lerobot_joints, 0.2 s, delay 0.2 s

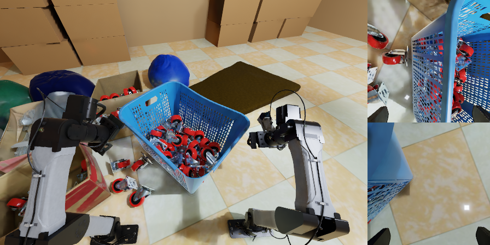R joints -13 78 98 -83 -7 -11, 279 -350 297, 46 2 -89, 1 -100 -2, 92. L joints -7 82 120 -92 5 -60, 276 259 378, 57 -16 -80, 60 -58 55, 91. Camera -90 13 833, 68 -4 -73, -4 -100 1
{"right_j1.pos": -12.7, "right_j2.pos": 77.7, "right_j3.pos": 98.1, "right_j4.pos": -83.5, "right_j5.pos": -7.1, "right_j6.pos": -11.1, "right_grip.pos": 100, "left_j1.pos": -7.3, "left_j2.pos": 81.5, "left_j3.pos": 119.7, "left_j4.pos": -91.9, "left_j5.pos": 5.0, "left_j6.pos": -59.9, "left_grip.pos": 99}

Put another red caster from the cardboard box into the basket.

{"right_j1.pos": -12.7, "right_j2.pos": 77.7, "right_j3.pos": 98.1, "right_j4.pos": -83.5, "right_j5.pos": -7.1, "right_j6.pos": -11.1, "right_grip.pos": 100, "left_j1.pos": 3.6, "left_j2.pos": 80.4, "left_j3.pos": 111.3, "left_j4.pos": -93.5, "left_j5.pos": 4.5, "left_j6.pos": -43.0, "left_grip.pos": 100}
